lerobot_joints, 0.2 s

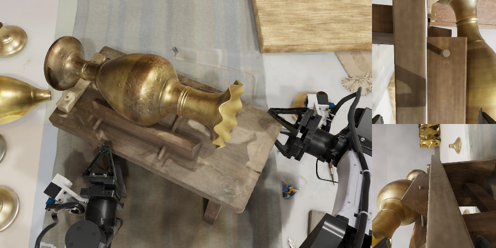R joints -30 98 74 -48 -85 20, 373 -210 256, 52 85 -8, -6 -5 -100, 71. L joints -21 36 15 23 -15 -93, 289 128 250, 100 -9 2, -2 6 100, 80. Camera 4 -3 970, 45 -3 -89, -1 -100 3
{"right_j1.pos": -30.0, "right_j2.pos": 98.4, "right_j3.pos": 74.3, "right_j4.pos": -47.9, "right_j5.pos": -84.8, "right_j6.pos": 20.2, "right_grip.pos": 77, "left_j1.pos": -20.7, "left_j2.pos": 36.4, "left_j3.pos": 14.7, "left_j4.pos": 22.5, "left_j5.pos": -15.4, "left_j6.pos": -92.9, "left_grip.pos": 88}

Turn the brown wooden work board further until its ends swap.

{"right_j1.pos": -29.6, "right_j2.pos": 99.4, "right_j3.pos": 74.0, "right_j4.pos": -48.4, "right_j5.pos": -83.0, "right_j6.pos": 17.9, "right_grip.pos": 76, "left_j1.pos": -21.1, "left_j2.pos": 36.3, "left_j3.pos": 13.1, "left_j4.pos": 21.7, "left_j5.pos": -18.4, "left_j6.pos": -93.2, "left_grip.pos": 88}
